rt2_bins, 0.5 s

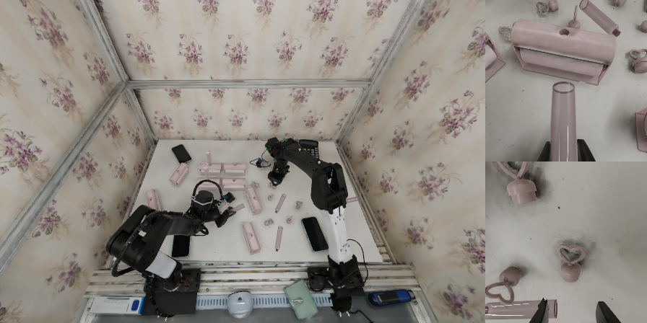R 407 -128 64, 0 -1 -100, 83 -55 0, 39. L 263 86 48, 39 -72 -57, -87 -49 2, 20. Camera -133 56 875, 63 -2 -77, -2 -100 1

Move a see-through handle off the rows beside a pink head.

0 128 128 129 128 128 128 148 127 128 127 128 127 129 215
